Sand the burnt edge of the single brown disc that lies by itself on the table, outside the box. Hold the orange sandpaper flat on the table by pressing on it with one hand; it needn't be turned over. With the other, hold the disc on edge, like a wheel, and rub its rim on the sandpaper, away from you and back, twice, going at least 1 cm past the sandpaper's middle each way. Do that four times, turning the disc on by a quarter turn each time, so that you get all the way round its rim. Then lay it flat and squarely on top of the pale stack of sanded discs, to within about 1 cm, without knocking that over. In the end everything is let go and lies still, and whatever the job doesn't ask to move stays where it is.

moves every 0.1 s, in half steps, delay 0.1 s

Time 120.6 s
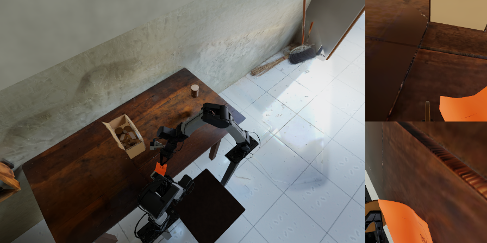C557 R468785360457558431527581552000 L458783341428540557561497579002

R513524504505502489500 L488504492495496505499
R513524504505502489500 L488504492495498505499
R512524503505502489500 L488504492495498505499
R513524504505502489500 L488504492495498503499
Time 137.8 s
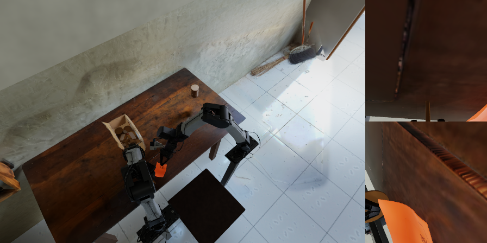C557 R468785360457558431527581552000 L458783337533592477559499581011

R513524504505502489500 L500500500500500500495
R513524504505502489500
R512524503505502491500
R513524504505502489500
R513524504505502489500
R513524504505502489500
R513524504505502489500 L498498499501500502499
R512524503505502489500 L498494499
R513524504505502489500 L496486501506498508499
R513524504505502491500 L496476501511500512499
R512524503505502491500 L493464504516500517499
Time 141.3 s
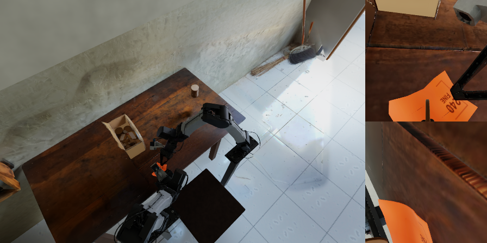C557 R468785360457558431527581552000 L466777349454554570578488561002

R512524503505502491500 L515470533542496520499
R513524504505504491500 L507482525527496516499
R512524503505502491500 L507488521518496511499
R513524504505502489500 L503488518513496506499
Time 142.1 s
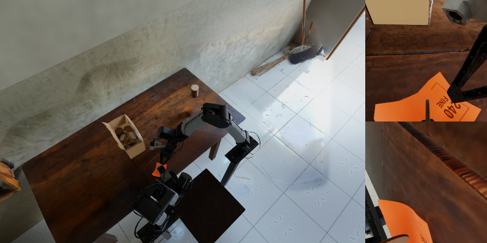C557 R468785360457558431527581552000 L467782351446542573580499559002

R513524504505504489500 L507496512504498501499
R513524504505502489500 L509502511502500501499
R513524504505502489500 L509508511499500502499
R513524504505502489500 L511508512
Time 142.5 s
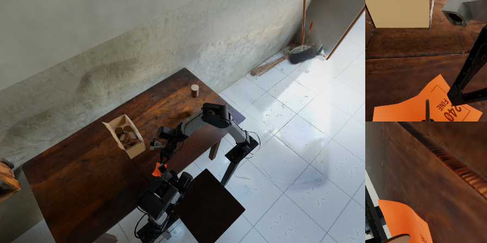C557 R468785360457558431527581552000 L466782352444540573579502561002

R513524504505502489500 L510508509
R513524504505504489500 L510510507497504495499
R513524504505502489500 L513510506497504495499
R513524504505502489500 L513510506498504493499
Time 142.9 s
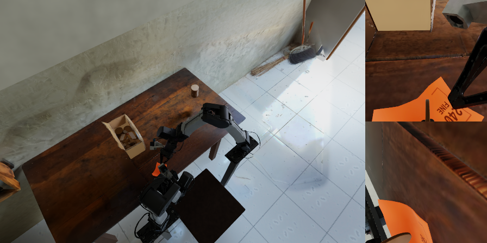C557 R468785360457558431527581552000 L466782352442538572579503562002

R513524504505502489500 L513510506498506493499
R513524504505502489500 L513510506498506493499
R513524504505502489500 L513510506498506493499
R513524504505504489500 L513510506498506493499
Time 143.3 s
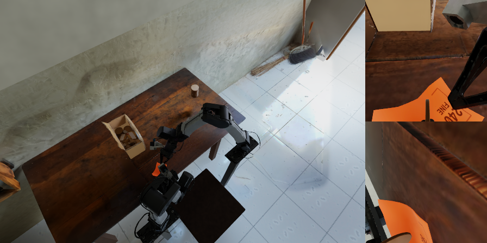C557 R468785360457558431527581552000 L466782352442538572578504562002

R513524504505502489500 L511510505498506493499
R513524504505502489500 L512510503498506493499
R513524504505502489500 L512510503496506493499
R513524504505502489500 L512510503496504493499
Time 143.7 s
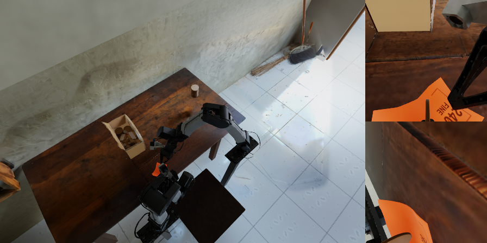C557 R468785360457558431527581552000 L466782353441537572579504562002

R513524504505502489500 L512510503498504493499
R513524504505502489500 L512510503498504493499
R513524504505502489500 L512510503498504493499
R513524504505502489500 L506504508498502491499
R513524504505502489500 L503500511501498490499
R513524504505502489500 L494500521503492490499
R513524504505504489500 L484502529503486490499
R513524504505502489500 L478502535502482492499
R512524503505502489500 L474502534502480494499
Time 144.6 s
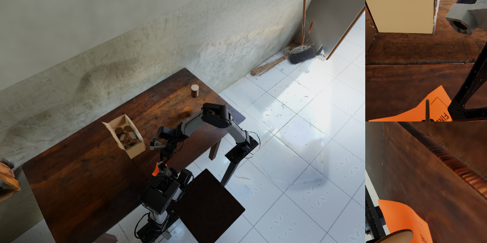C557 R468785360457558431527581552000 L464782355439538569575501566002

R513524504505502489500 L472502532502482494499
R513524504505502489500 L472504527501482496499
R513524504505502489500 L476504520501486498499
R513524504505504489500 L482504514501488498499
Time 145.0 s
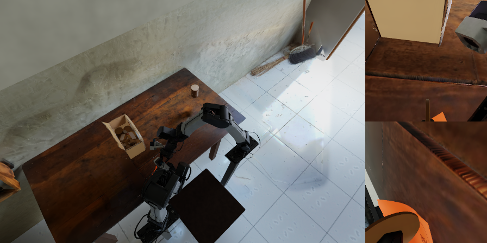C557 R468785360457558431527581552000 L460782361434539564569499573002

R513524504505504489500 L486504504500492500499
R513524504505502489500 L491504502
R513524504505502489500 L497504495499498502499
R513524504505502489500 L503506490498500501499
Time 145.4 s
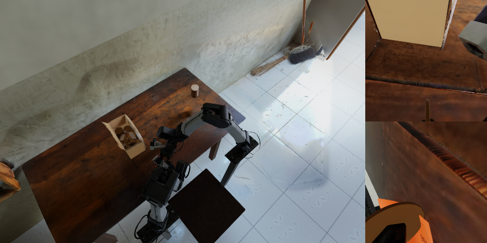C557 R468785360457558431527581552000 L459782362432539562567498574002

R513524504505502489500 L512506480498506501499
R513524504505502489500 L521508471495512503499
R513524504505502489500 L528508460495520503499
R513524504505502489500 L534508453493524502499
R512524503505504489500 L534510452491526504499
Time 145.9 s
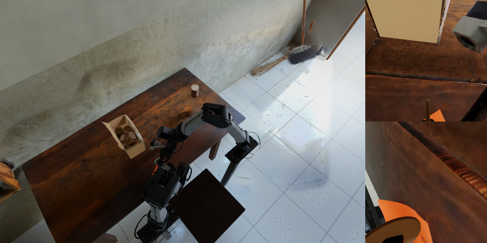C557 R468785360457558431527581552000 L462782359436538566571497570002

R513524504505502489500 L536510454491526504499
R513524504505502489500 L527510464493520504499
R512524503505502489500 L517508469493516504499
R513524504505504489500 L503506482495506503499
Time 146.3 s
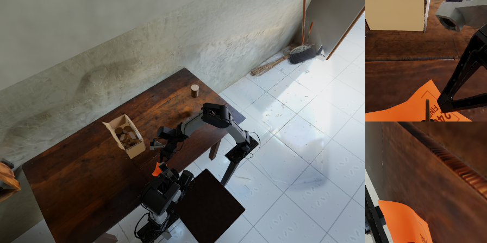C557 R468785360457558431527581552000 L468782354444539574579499561002

R513524504505504489500 L494500492498500499499
R513524504505504489500 L482502505498490499499
R513524504505502489500 L472502517498482499499
R513524504505502489500 L461502526498476499499
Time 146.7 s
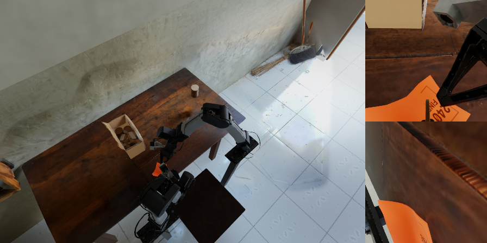C557 R468785360457558431527581552000 L468782354445539574580498560002

R513524504505504489500 L456502531498474501499
R512524503505502489500 L457504527499476502499
R513524504505502489500 L459504526499478502499
R513524504505502489500 L468504518499482502499
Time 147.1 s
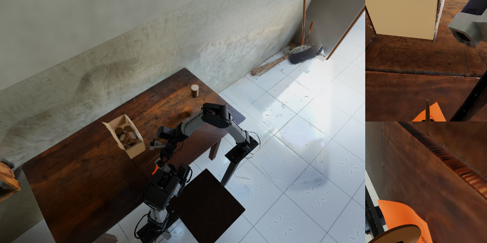C557 R468785360457558431527581552000 L463782360436539566571497570002

R512524503505502491500 L472504511498486501499
R512524503505504489500 L482504503497490503499
R513524504505502489500 L488504499497494503499
R513524504505502491500 L494506492495498505499
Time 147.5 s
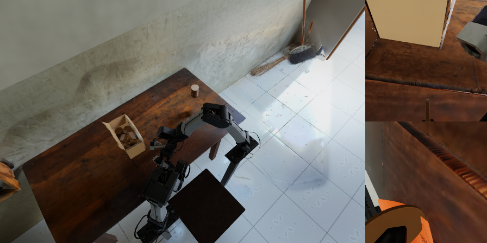C557 R468785360457558431527581552000 L460782363433539563567496574002

R513524504505502489500 L499506487495500503499
R513524504505504489500 L508506477495506505499
R513524504505502489500 L517508468493512504499
R513524504505502489500 L527508456492518506499
R513524504505502489500 L533508451490522506499
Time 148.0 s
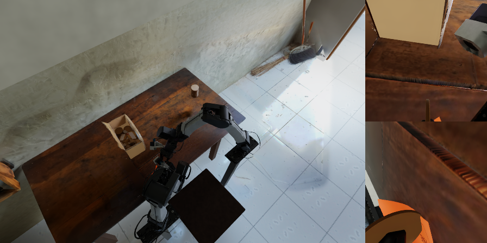C557 R468785360457558431527581552000 L461782361434539565569497572002

R512524503505502491500 L534510453491524504499
R513524504505502489500 L530510454491524504499
R513524504505504489500 L521510462493518504499
R512524503505504491500 L514508471493514502499
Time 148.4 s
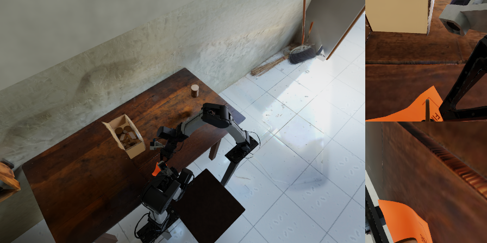C557 R468785360457558431527581552000 L467782355442539572578499563002

R513524504505504489500 L506502479498508499499
R513524504505502489500 L502492486503504497499
R513524504505502489500 L499478489508502492499
R513524504505502489500 L496462491516500488499
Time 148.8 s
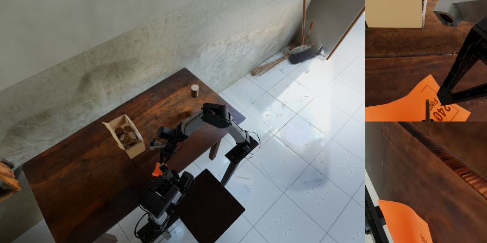C557 R468785360457558431527581552000 L469782353447540575581498559002

R512524503505502491500 L491456489523494486499
R513524504505502489500 L485452487527488487499
R513524504505502491500 L472460480524478488499
R513524504505502489500 L461466468522470489499
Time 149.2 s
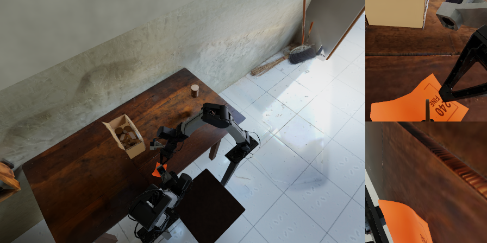C557 R468785360457558431527581552000 L468779351451542576581490558002

R513524504505502489500 L453470462521466491499
R513524504505504489500 L449470461523462494499
R513524504505502489500 L448466463524462494499
R513524504505502489500 L448462464526460495499
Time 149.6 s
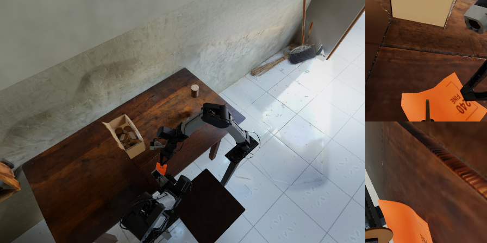C557 R468785360457558431527581552000 L464780345446545571573483566002

R512524503505502491500 L452456470529462494499
R513524504505502489500 L455454475528462496499
R513524504505504489500 L463462483522470504499
R513524504505504489500 L471468492513478512499
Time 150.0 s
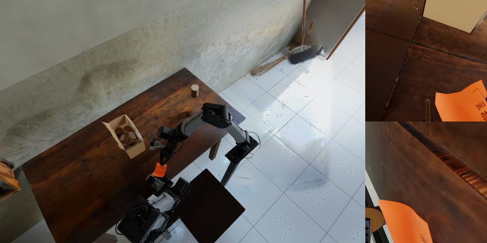C557 R468785360457558431527581552000 L459779339439546564561476575002

R513524504505502491500 L479480500504486522499
R513524504505502489500 L485484508499490527499
R513524504505502489500 L490476514506492523499
R513524504505504489500 L493474519509494519499
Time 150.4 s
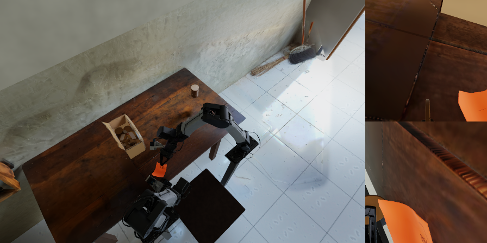C557 R468785360457558431527581552000 L457783337433548557559487580002

R513524504505502489500 L493478517508496517499
R513524504505502489500 L494478515508496517499
R513524504505502491500 L494484513506496516499
R513524504505502491500 L495490511503498513499
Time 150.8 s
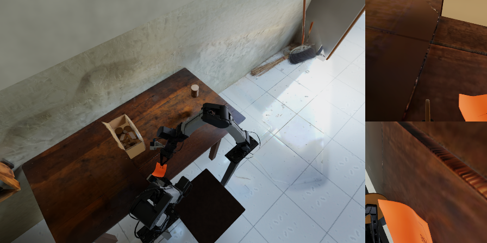C557 R468785360457558431527581552000 L456783338429545555559494581002

R513524504505502489500 L497494510500498515499
R513524504505504489500 L498500508499498512499
R513524504505502489500 L498500506498498508499
R512524503505502491500 L499502504499498504499
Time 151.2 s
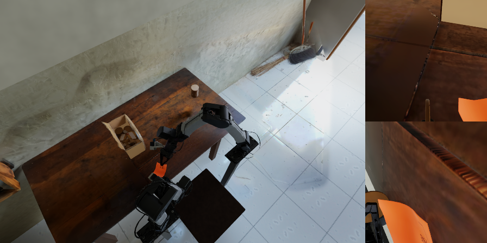C557 R468785360457558431527581552000 L455783338426540554559501581002

R513524504505504489500
R513524504505504489500
R513524504505502491500
R513524504505502489500
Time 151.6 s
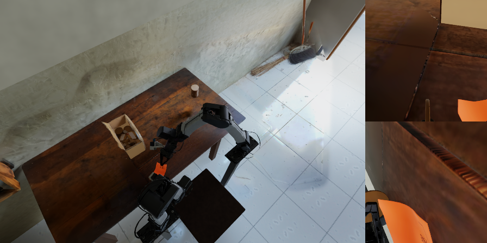C557 R468785360457558431527581552000 L455783339425539553559503581002

R513524504505502489500
R513524504505504489500
R512524503505504491500
R513524504505502491500
R513524504505504489500
R513524504505502489500
R513524504505502489500
R513524504505502491500
R513524504505502491500
R513524504505502489500 L502500501501500498519
R513524504505502489500 L502500501501500498519
R513524504505502489500 L501498502502500501514
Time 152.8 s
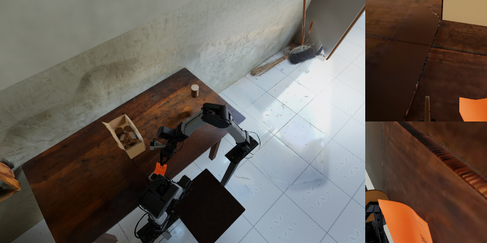C557 R468785360457558431527581552000 L455784338426542552558502581013

R513524504505502491500 L498484506507502506500
R513524504505502489500 L496480507508502508500
R513524504505502489500 L496480507508502508500
R513524504505502491500 L496480507510502509500
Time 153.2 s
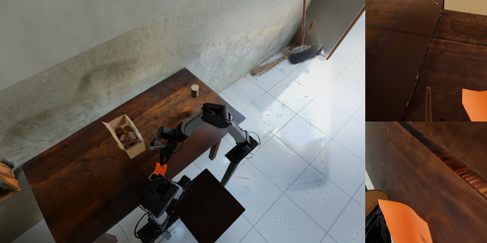C557 R468785360457558431527581552000 L456785338427545551558502582020

R513524504505502491500 L496482505508502508500
R513524504505504489500 L499486504505500505500
R513524504505502489500 L499492502
R513524504505502489500 L499496502
